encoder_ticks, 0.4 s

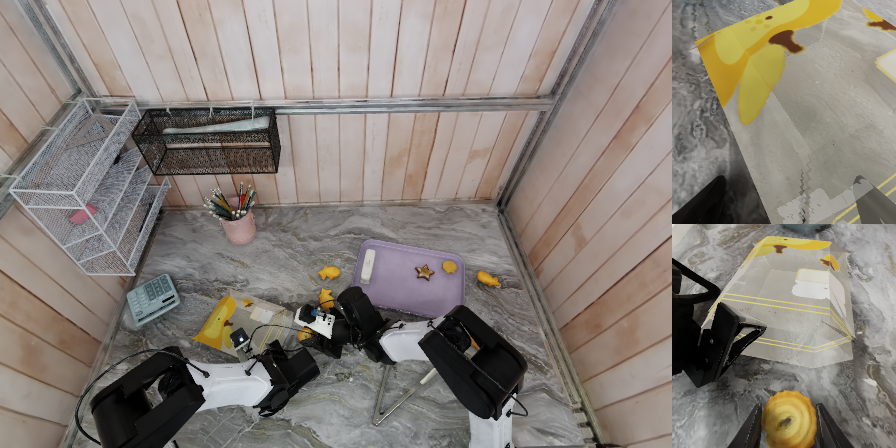R joints 40 112 49 24 -32 -24, 293 53 45, 18 83 -52, 98 -21 1, 38. L joints -53 100 40 -31 -51 -90, 248 192 16, 62 47 -63, 60 -80 -2, 93. Camera -61 -26 894, 64 0 -77, -2 -100 -2
2498,3317,2608,2325,1687,1779,38,1442,3191,2507,1696,1470,1020,93

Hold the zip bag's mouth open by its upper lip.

2510,3360,2623,2369,1667,1786,34,1443,3198,2504,1685,1509,1024,93
